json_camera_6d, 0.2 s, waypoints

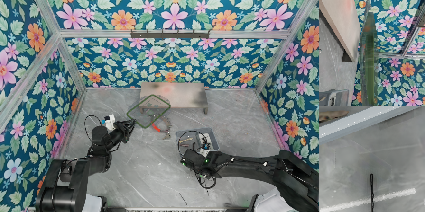R 189 301 856, 9 34 93, 97 16 -15, 32. L -117 74 845, 64 -53 56, 6 -69 -72, 11. Camera 886, 0 -63 -78
{"right": {"position": [0.189, 0.301, 0.856], "rotation": [0.204, -0.925, 0.320, 0.975, 0.162, -0.153], "gripper": 0.032}, "left": {"position": [-0.117, 0.074, 0.845], "rotation": [-0.770, -0.488, 0.410, 0.058, -0.694, -0.717], "gripper": 0.011}}

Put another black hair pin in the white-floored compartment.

{"right": {"position": [0.187, 0.307, 0.877], "rotation": [0.200, -0.924, 0.324, 0.977, 0.163, -0.138], "gripper": 0.033}, "left": {"position": [-0.116, 0.074, 0.845], "rotation": [-0.767, -0.491, 0.413, 0.058, -0.694, -0.718], "gripper": 0.000}}
